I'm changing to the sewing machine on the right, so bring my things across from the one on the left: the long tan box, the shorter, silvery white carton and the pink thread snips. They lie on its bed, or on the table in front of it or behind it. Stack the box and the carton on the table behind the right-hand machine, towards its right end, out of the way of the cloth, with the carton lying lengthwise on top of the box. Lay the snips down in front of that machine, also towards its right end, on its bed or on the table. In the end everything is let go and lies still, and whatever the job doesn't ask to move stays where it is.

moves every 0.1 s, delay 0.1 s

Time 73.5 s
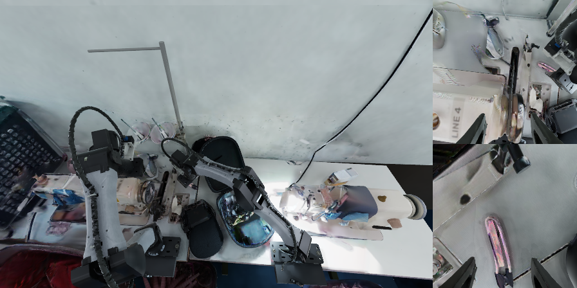C549 R460702360477595522563497578059 L421643339496589546600500509049

R493514500499497502500
R495511499
R496509498
R497508498
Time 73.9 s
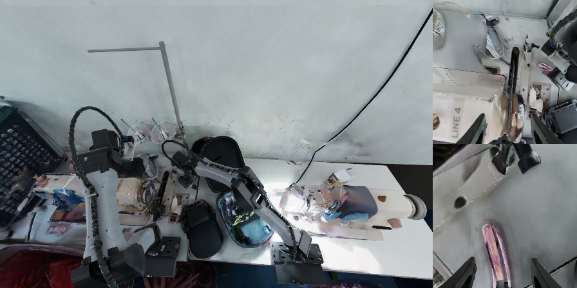C549 R459705360475595521561498579059 L421643339496589546600500509049

R497508498
R498509498
R498509498
R499509497
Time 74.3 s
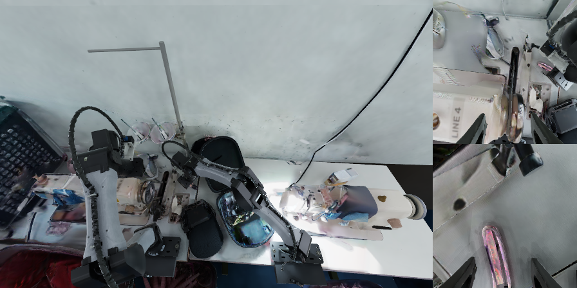C549 R459706361475594522561498579059 L421643339496589546600500509049

R499509497
R499508497
R498506498
R499506498
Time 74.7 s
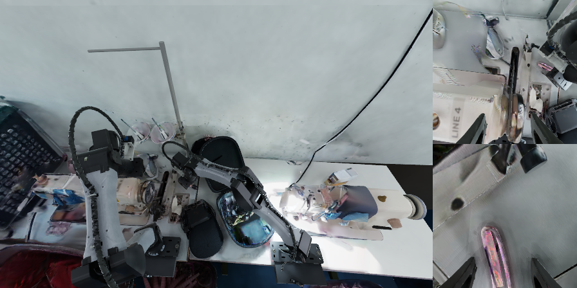C549 R459707361475594521561498579059 L421643339496589546600500509049

R499506498
R499505497
R499505497
R499506497
R499505497
R499505497
R499505497
R499505497
R499505497
R499505498
R500505498
R500504499
R500505499
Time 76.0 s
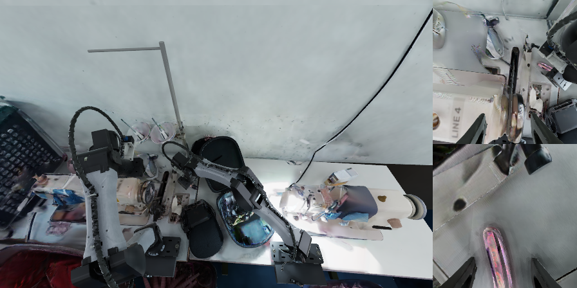C549 R458707360474594521561499580059 L421643339496589546600500509049

R501504499
R501504499
R501504499
R501504499
R501504499
R501504499
R500504498
R500504498
R501504499499500500495
R501504499499500500495
R501504499500500499490
R501504498500500499490
R502504499499500499490
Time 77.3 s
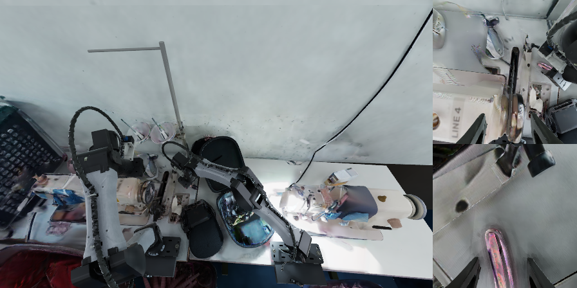C549 R458707360473594521560500580046 L421643339496589546600500509049

R503504499499500499490
R503504498499500498490
R503504497499500498490
R503504498499500498490
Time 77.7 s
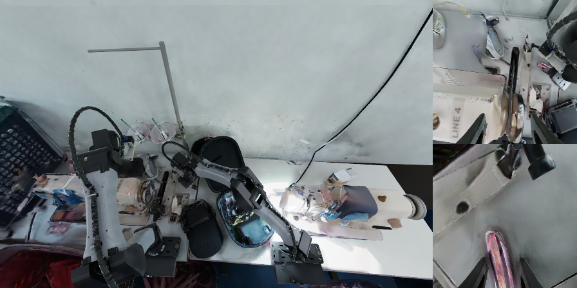C549 R458707360472594521560500580033 L421643339496589546600500509049

R504504498499501498490
R504504498499501498490
R504504498499501498490
R504504498499501498490
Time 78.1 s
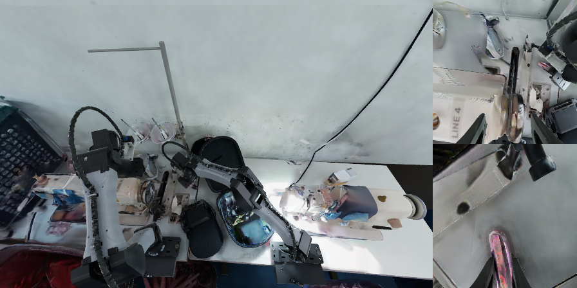C549 R457707360472594521560500580019 L421643339496589546600500509049

R505504498499501498492
R504504498499501498492
R505504498499501498495
R505504498499501498505
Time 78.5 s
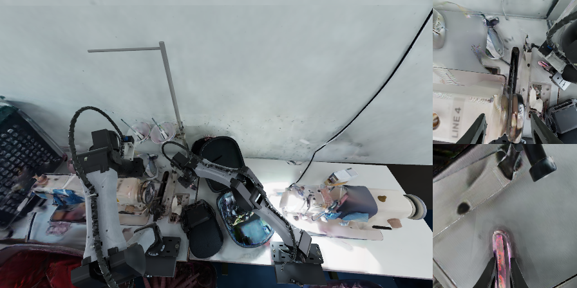C549 R457707360472594521560500580016 L421643339496589546600500509049

R505504498
R504504498
R504504498
R504504498
R504504498
R504504498
R504504498
R504504498
R504488492500504497500
R504473486502507496500
R509461479502511496500
R513449474502512496500
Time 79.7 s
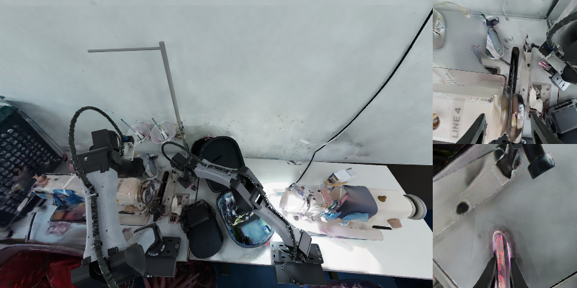C549 R458707359475594522562499578016 L421643339496589546600500509049

R522437475502514498500
R526427482504515502500
R536418486505518505500
R542414487505520506500
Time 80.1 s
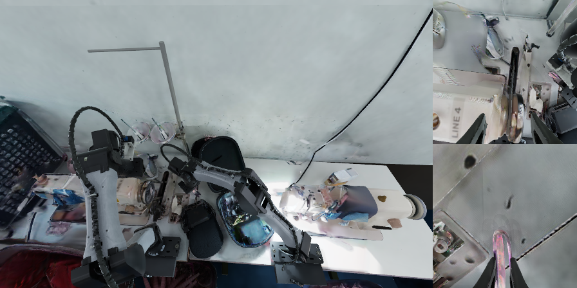C549 R466699349486597520570495571016 L421643339496589546600500509049

R550415486504521507500
R556418486504522507500
R564425487504522506500
R570430490504524506500
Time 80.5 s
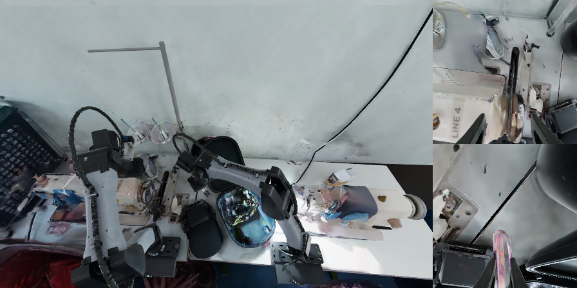C549 R484677342488597523583497556016 L421643339496589546600500509049

R575435493504525506500
R577439494504525506500
R578442493504524506500
R579445491505524506500
